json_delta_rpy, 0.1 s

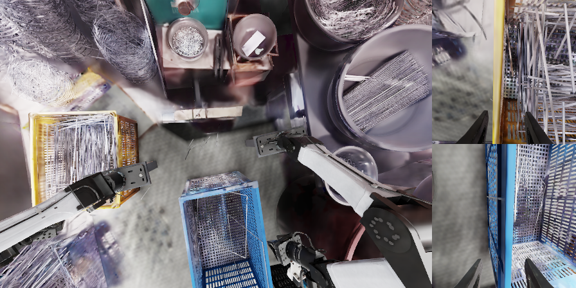R -392 -204 -19, -18 28 -94, 6 96 27, 49. L -85 594 -92, 2 17 -99, 99 -14 0, 42. Camera 55 1 554, -2 -10 -99, -22 -97 10

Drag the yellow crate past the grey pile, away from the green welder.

{"right": {"grip": 0.53}, "left": {"position": {"x": -2.0, "y": 0.0, "z": -2.3}, "grip": 0.46}}
